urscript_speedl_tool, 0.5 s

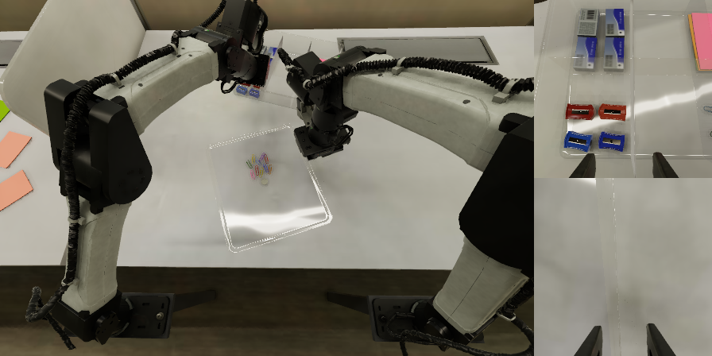R 108 492 279, 2 100 3, 95 -3 30, 33. L -37 453 509, 22 74 63, 95 -2 -30, 40. Camera 552, -2 91 41, 100 2 0

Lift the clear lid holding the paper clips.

speedl(in_tool([0.001, -0.001, 0.001, 0.00, 0.00, 0.01]), a=5) # right
rq_move(171) # right
speedl(in_tool([0.000, 0.010, 0.022, 0.00, -0.02, 0.02]), a=5) # left
rq_move(160) # left
